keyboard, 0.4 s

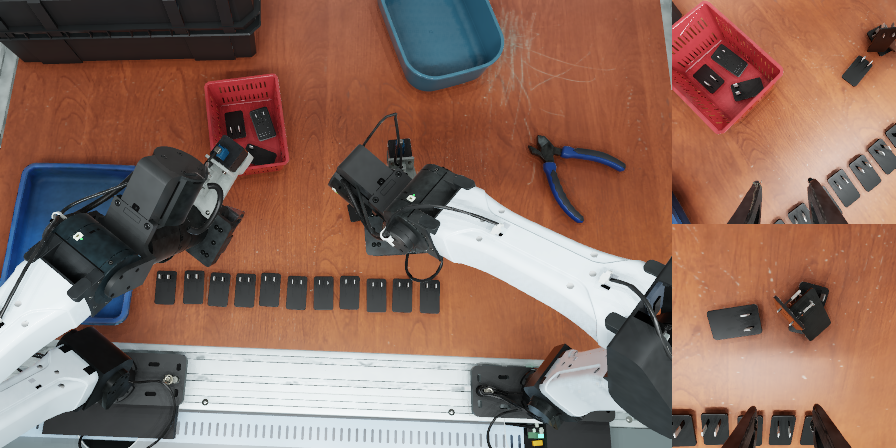R 104 779 202, 6 98 20, 100 -8 5, 38. L -132 724 216, 34 82 45, 80 0 -60, 30. Camera 855, 2 96 26, 100 -2 0

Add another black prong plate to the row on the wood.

R> a17 f5 w27 k4 q3 l1
